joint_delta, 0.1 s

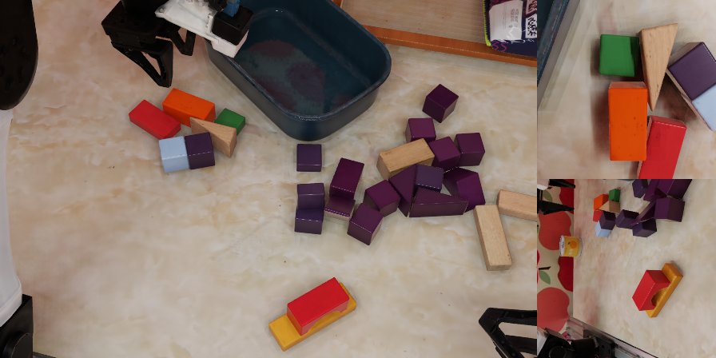R joints 65 12 23 -38 9 80, 109 -128 164, 51 73 -46, -4 -51 -86, 44. L joints -4 118 101 -76 12 98, 382 245 97, -6 -20 -98, -98 20 2, 47. Camera -128 10 699, 53 13 -84, 24 -97 0

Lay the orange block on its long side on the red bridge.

R500500500500500500499 L492497426577499489501
